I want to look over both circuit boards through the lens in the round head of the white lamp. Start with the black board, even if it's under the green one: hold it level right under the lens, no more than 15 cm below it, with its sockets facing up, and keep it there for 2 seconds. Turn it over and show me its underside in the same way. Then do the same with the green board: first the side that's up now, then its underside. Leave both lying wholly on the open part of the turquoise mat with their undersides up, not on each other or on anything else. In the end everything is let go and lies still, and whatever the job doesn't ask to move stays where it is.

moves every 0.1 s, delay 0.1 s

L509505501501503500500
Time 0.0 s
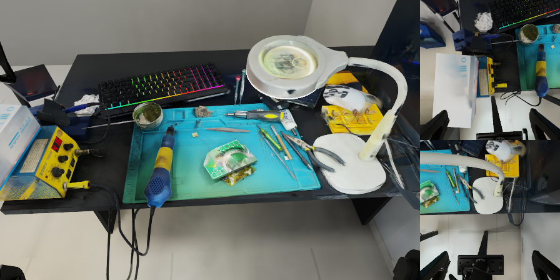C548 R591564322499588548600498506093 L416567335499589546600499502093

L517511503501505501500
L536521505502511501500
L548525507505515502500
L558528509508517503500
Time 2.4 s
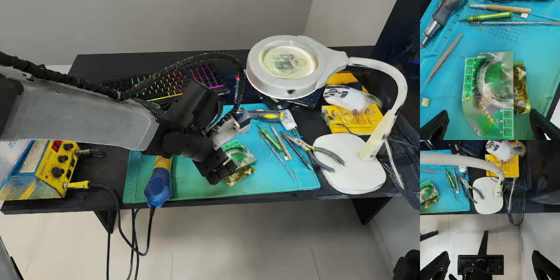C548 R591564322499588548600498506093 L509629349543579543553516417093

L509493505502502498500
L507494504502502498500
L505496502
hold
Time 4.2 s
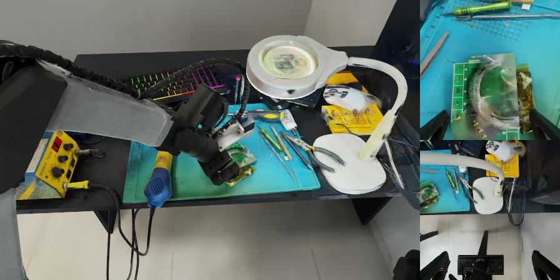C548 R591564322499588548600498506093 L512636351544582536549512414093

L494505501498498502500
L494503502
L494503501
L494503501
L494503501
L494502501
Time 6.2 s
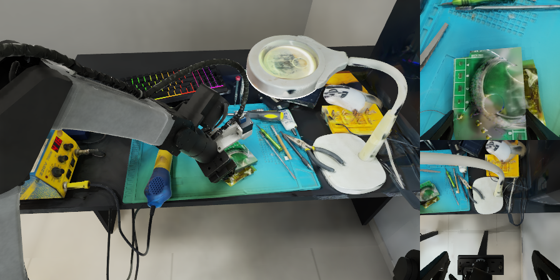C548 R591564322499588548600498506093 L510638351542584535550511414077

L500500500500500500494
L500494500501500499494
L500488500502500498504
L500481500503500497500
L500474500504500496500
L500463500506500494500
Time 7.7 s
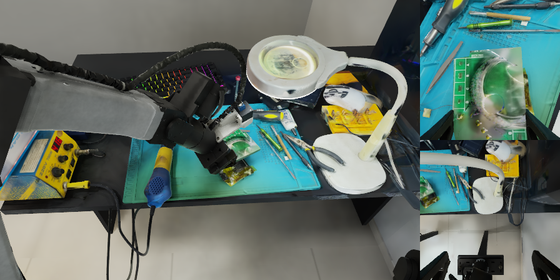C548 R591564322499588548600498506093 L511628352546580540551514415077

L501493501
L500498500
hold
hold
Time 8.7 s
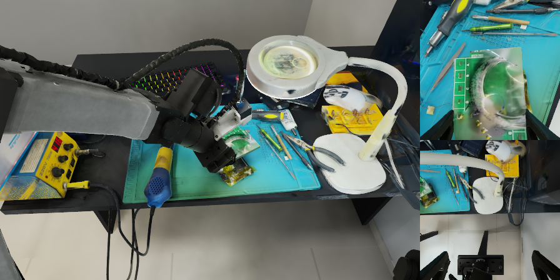C548 R591564322499588548600498506093 L510626351546579541553513416077

L486499481494457496500
L483500478494448495500
L477503479493442495500
L471507482493440495500
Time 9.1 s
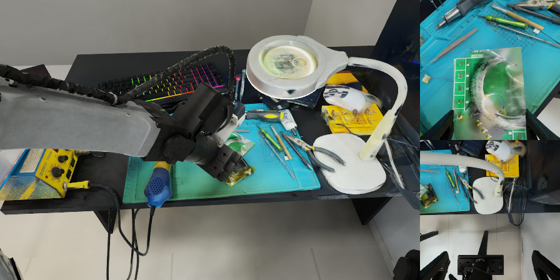C548 R591564322499588548600498506093 L509625345533579551580505440077

L469508483494440495500
L471506485497444495500
L476504486499448496500
L478507486499453497500
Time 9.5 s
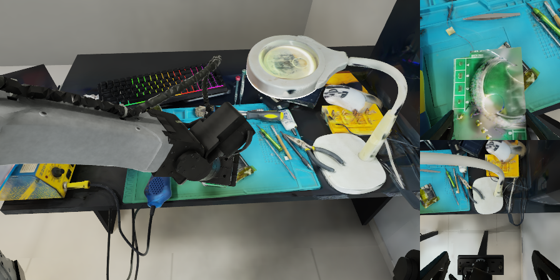C548 R591564322499588548600498506093 L504626338511582557599495489077

L478512485499456500500
L477518485498461503500
L478522486499466506500
L480527489498476510500
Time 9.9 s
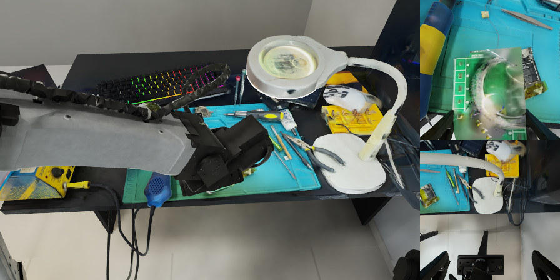C548 R591564322499588548600498506093 L502627335494583555595488529077

L483529493498485513500
L485527495498492514500
L487523497498496513500
L489518498499499512500
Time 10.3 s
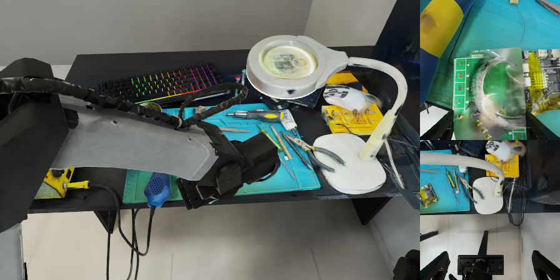C548 R591564322499588548600498506093 L500635333483584551589492544077

L491515498499500512500
L492512498500500511500
L492509499500500511500
L491506498500501510500
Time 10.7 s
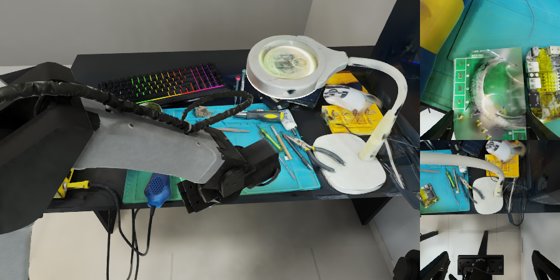C548 R591564322499588548600498506093 L500638333480585549589494546077

L491505498500501510500
L490505498500501510500
L490505498500501510500
L491505497500501509500
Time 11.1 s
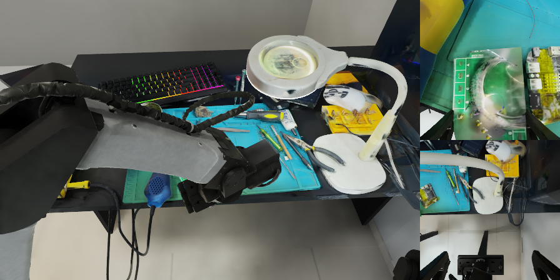C548 R591564322499588548600498506093 L500639333478584550589496546077

L493503497500501507500
L495501498500501504500
L497500500
hold
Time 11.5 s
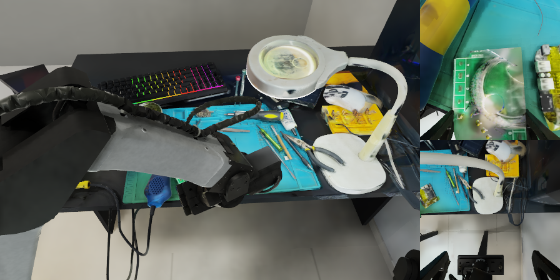C548 R591564322499588548600498506093 L498640333473582550589502545077

hold
hold
R498503501502495498494 L500500500500500500517
R495506503505489496494 L500500500499500500517
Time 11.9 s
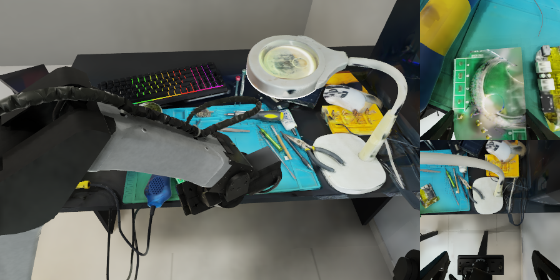C548 R591564322499588548600498506092 L497640333473582550589502545079

R490513506510477491488 L500497500500500499512
R484516508516467487488 L500493500500500498500
R479517512523458483488 L501487499501500496500
R477517516527453480488 L501481499502500495500
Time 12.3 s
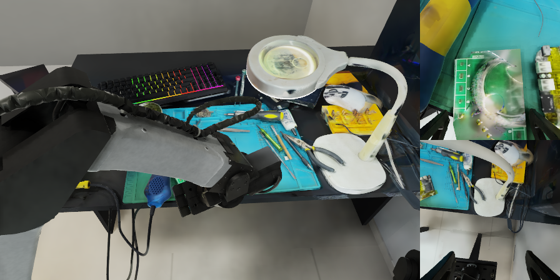C548 R588570322496585553597490524077 L497640333473582550589502545092

R476516520531450478488 L503469501504500492500
R476514522534449476488 L505460503506500490500
R475513523536450475488 L519466514509499494500
R474511523539450474492 L533477526510498499500
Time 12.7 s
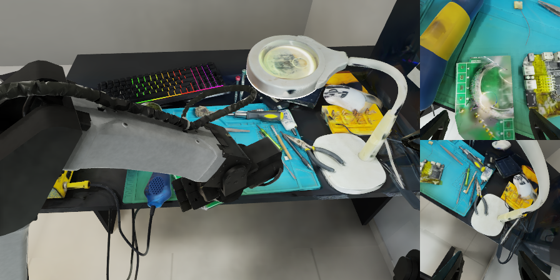C548 R581580324482571568573463557060 L499633334477582553589496545092

R472510521542452473500 L545490536511497504500
R472509520544454473500 L547502537511497508500
R472508518546457474500 L531507526508497510500
R473505517547460475500 L519504518506497510500
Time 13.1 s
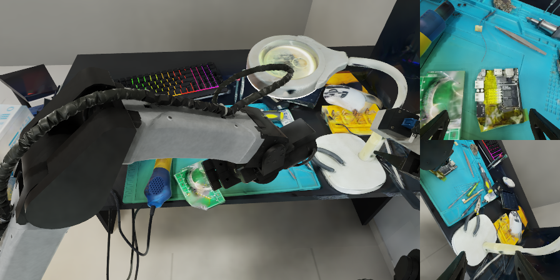C548 R574590328463552577534430563055 L515630346476575562589491546092

R475503514545465477500 L505498508503497507500
R477499512544469479500 L500496503502498504500
R481494509537476484500 L495498499501499503500
R485491506531482487500 L497500499
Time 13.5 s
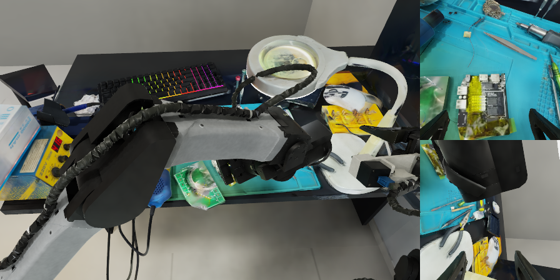C548 R568597332447532578502408539055 L518630350470571564588495547092

R489487504521488492500
R493489502513492495500
R495493500507495497500
R496497499504496499500
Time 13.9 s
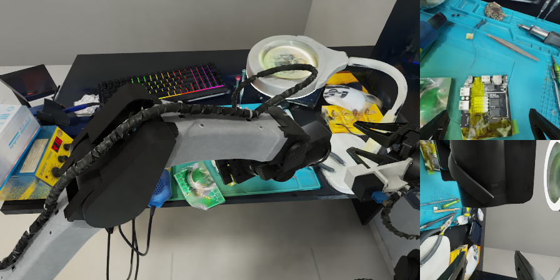C548 R566595334441521578491402519055 L517630350469570564588496547092

R496499498502497500500
R496500498501497500500
R497502498
R498503499
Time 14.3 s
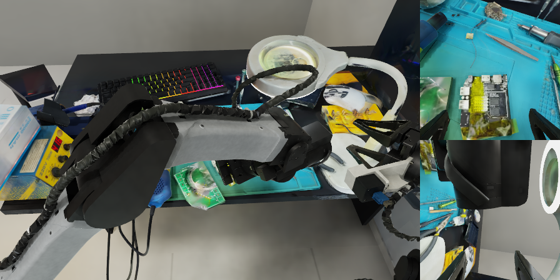C548 R566594334439519577490402516055 L518630350469570564588496547092

R499503499
R500502500
hold
hold
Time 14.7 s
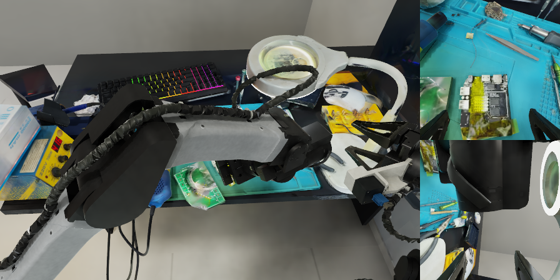C548 R565594333438519576490402516055 L518630349469570564588496547092

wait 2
L496506504498499500500
L492513508497499501500
L493519507497499502500
L494524506496499503500
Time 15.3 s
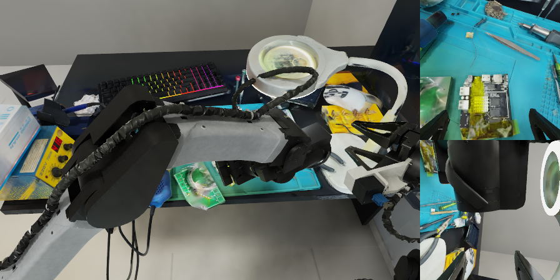C548 R565595333438519576490402517055 L517631350468570564588496548092

L495525503496499504500
L497523502496500504500
L499515502497500502500
L501509503
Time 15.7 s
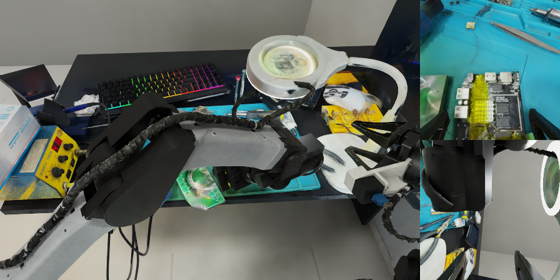C548 R565595333438519576490402517055 L516639350464570562587502549092

L501505502
L500504502
L500505502
L500505502
L500505502
L500505502
L500504502
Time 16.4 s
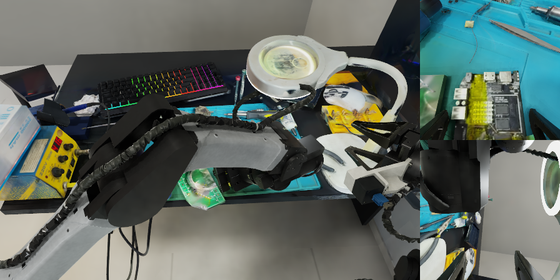C548 R565595333438519576490402517055 L516640351464570562587502549092

L500504501
L499504500
L499504499
L499504498
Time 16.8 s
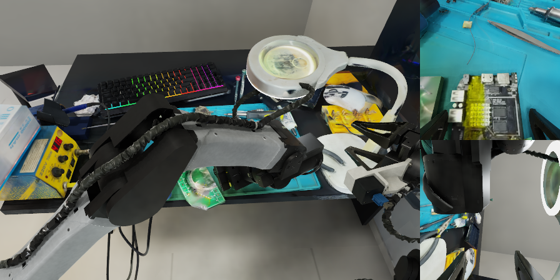C548 R565595333438519576490402517055 L516640351465570562587501549092

L499504498
L499504498
L499503498498500501494
L499503498498500501494
L498503498498500501488
L497503497498501502488
L496503497498500502488
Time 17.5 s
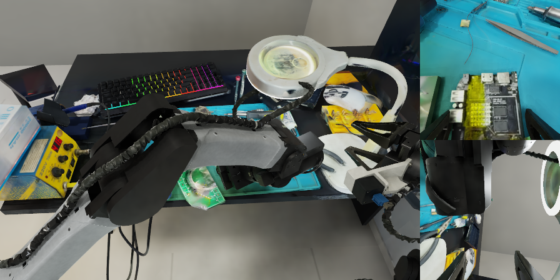C548 R565595333438519576490402517055 L517640352466571561587500549081

L495503497498500502488
L496503497498500502494
L496503497498500502494
L496497496499501501494
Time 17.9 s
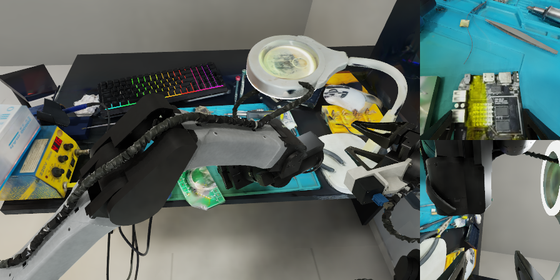C548 R565595333438519576490402517055 L517640352466571562587500549078

L497491495500501501504
L498484494500501500500
L500477492501502498500
L500473491501502497500
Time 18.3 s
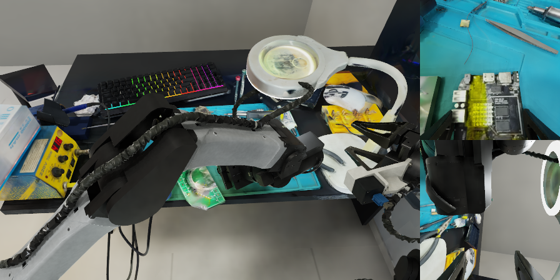C548 R565595333438519576490402517055 L517640352466571561588501548078

L502468491502502496500
L506469495503502495500
L508470498505501494500
L510470500505501493500
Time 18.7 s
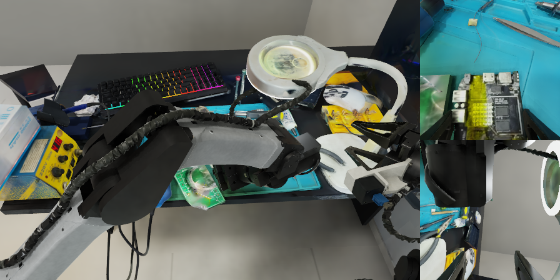C548 R565595333438519576490402517055 L514639349464572559588505548078

L510470500506501493500
L511470500506501493500
L511470500506501493500
L511471502506501493500
L510474505507500493500
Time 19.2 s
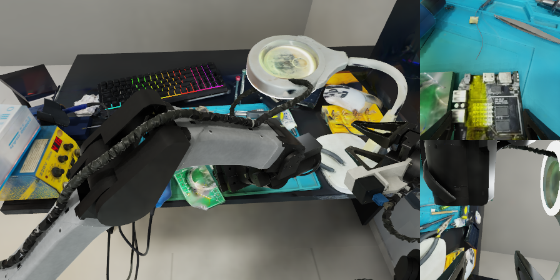C548 R565594333438519576490402517055 L515638348465573559588505547078

L506480507506499495500
L503490507505499497500
L502497506504499499500
L502498505504499499500
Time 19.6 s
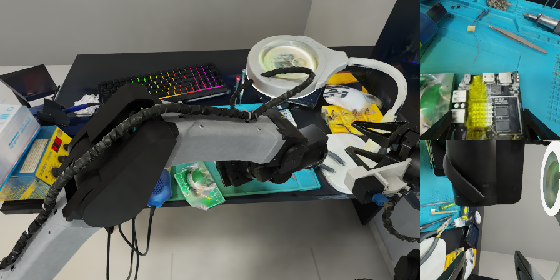C548 R565594333438519576490402517055 L517632348469573561589499546078

L501499504
L501500503
L500501502
hold
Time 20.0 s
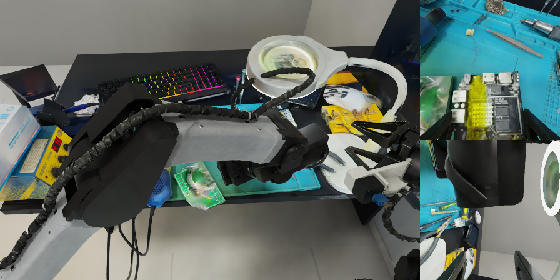C548 R565594333438519576490402517055 L517632349469571563588497547078

hold
L500502500
L500502499
L500502499
L500502499
L499502500
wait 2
L499501499499502501500
L498500500499503501500
L497499500499505501500
L495497499500507501500
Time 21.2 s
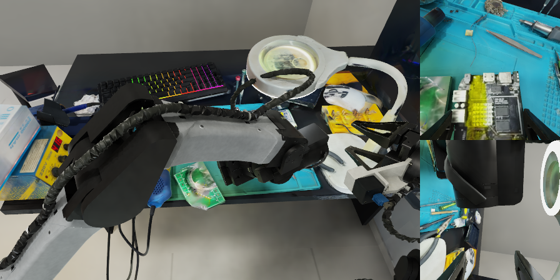C548 R565594333438519576490402517055 L517632349469571563589497546078

L496491500500511500500
L498483502501514498500
L500479505502517497500
L500479507503520496500
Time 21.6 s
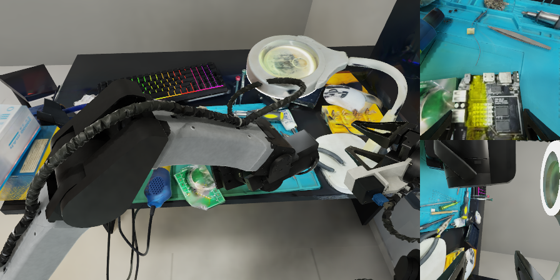C548 R565594333438519576490402517055 L514633347473571565593502537078

L500482507502524496500
L501484507502528496500
L504482508502533496500
L507480508503537495500
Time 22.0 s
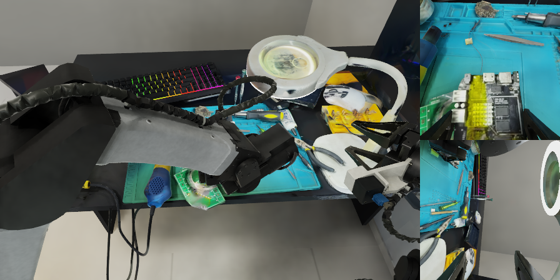C548 R565594333438519576490402517055 L508631347485570569598504517078

L509478509504543494500
L512477508505548493500
L514475507506553492500
L518473506507557492500
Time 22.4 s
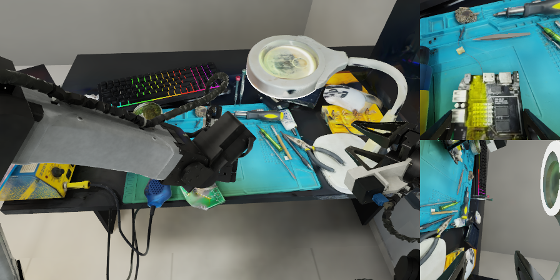C548 R565594333438519576490402517055 L503629348510572569598504482078

L521472503507562490500
L522471500508566489500
R491504502500496500500 L520471495508569488500
R482508504501492500500 L519471489509571488500
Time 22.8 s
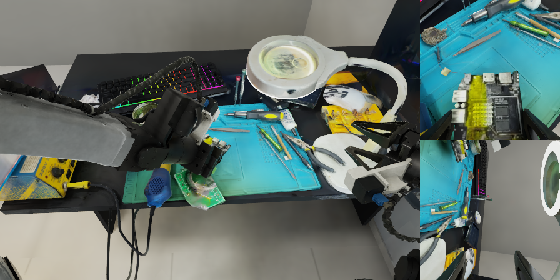C548 R565595333438519576490402517055 L500627351543572554579500438078

R467515508502485500500 L519470485508572487500
R458521512502481501500 L519470484508572486500
R451525514503478501500 L516477482505567486500
R450521516507478501500 L509486475502560487500
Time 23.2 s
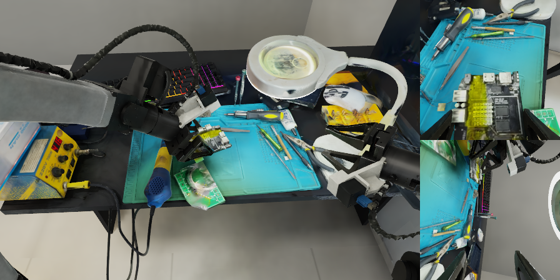C548 R553601335424521561487403518055 L500620354570567523531500405078

R449514517511477502500 L506490471499548488500
R447509517514476503500 L504490471498537489500
R441503519516475504500 L504489475497524489500
R435498521517474505500 L504489481497515490500
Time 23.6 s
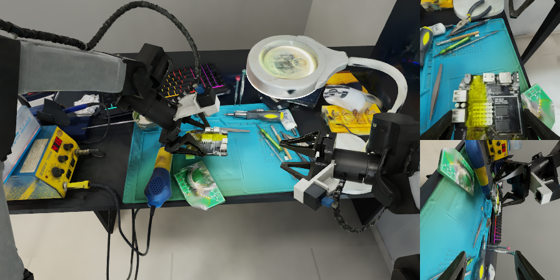C548 R536614339410524538483404521055 L500620351575566493490501401078

R434496518515481505500 L505490488497509490500
R436496514511488505500 L506490493497506490500
R450494509508495504500 L507489497498504490500
R464495510504500503500 L507489498498504490500
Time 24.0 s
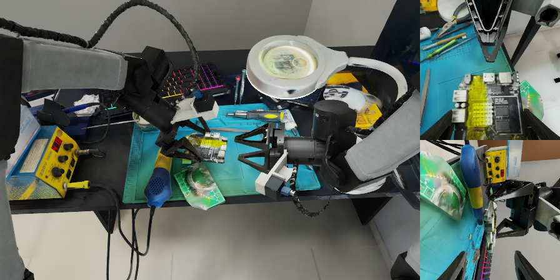C548 R514616344403518518483402506055 L500620348575565487482500402078

R480496509502503502500 L506490499498503491500
R488499507500504501500 L506492498498502492500
R495501504499503501500 L505493497498502494500
R497502501 L504495497498501496500
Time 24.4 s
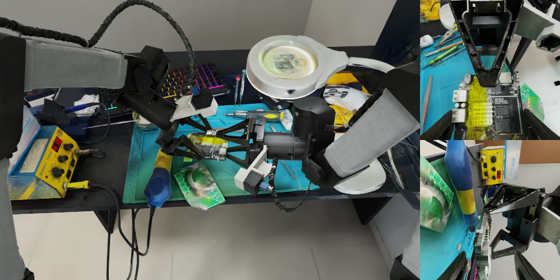C548 R506615346403515519485401502055 L501618348578561485480500402078

L502498498
hold
hold
hold
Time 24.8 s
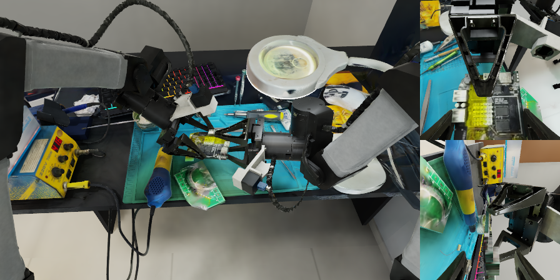C548 R506615347403515520485401503055 L502617347580558483479500402078

hold
hold
R500501498
R501502498
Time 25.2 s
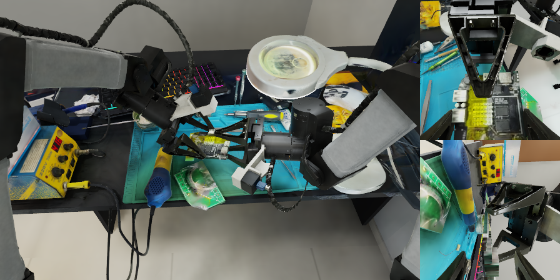C548 R506615347403515520486401503055 L502617347580558483479500402078

R501502498
R501502498
R501503498
R501502499
hold
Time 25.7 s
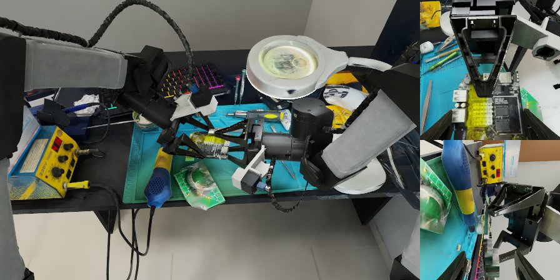C548 R506615346403515520486401503055 L502617347580558483479500402078

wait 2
R500501500500500500494
R500501500500500500494
R500500500500500500488
R500499500500500500488
